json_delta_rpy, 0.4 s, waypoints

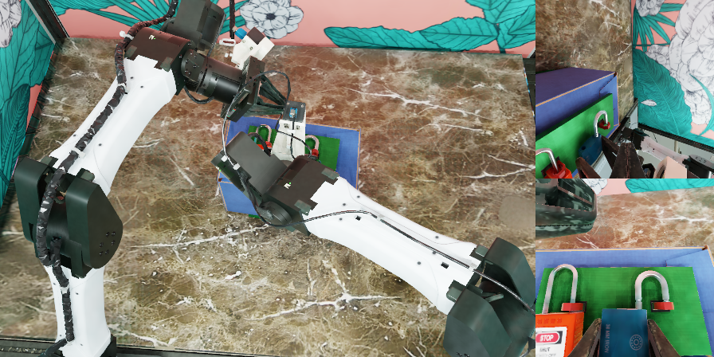R 352 0 179, 71 -11 -70, -15 -99 -1, 37. L 413 17 245, -5 -88 -47, -6 -46 88, 0. Camera -3 3 873, 41 5 -91, 6 -100 -2

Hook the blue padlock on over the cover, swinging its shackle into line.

{"right": {"position": {"x": -0.7, "y": -0.5, "z": -0.1}, "rotation": {"roll": -0.4, "pitch": 0.1, "yaw": -0.1}, "grip": 0.24}, "left": {"position": {"x": -0.1, "y": -0.1, "z": -0.7}, "rotation": {"roll": 0.3, "pitch": 0.1, "yaw": 0.0}}}
